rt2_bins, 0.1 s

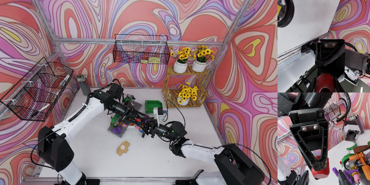R 253 -9 242, 34 93 13, 83 -23 -51, 42. L 258 8 257, -21 -84 -49, 31 -54 79, 24. Camera -90 15 818, 70 -1 -72, 0 -100 2

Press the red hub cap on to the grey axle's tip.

0 128 128 129 128 127 128 140 128 128 128 128 128 128 255
